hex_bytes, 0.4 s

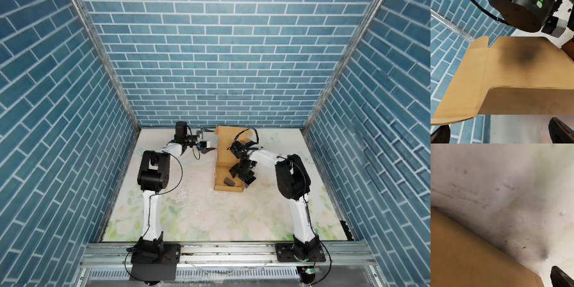R 146 868 456, -6 99 -16, 71 -7 -70, 85. L -4 730 631, 97 16 18, 0 76 -65, 92. Camera 888, 1 77 64, 100 -1 0

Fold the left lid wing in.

800800800800800800119873808826800800800001
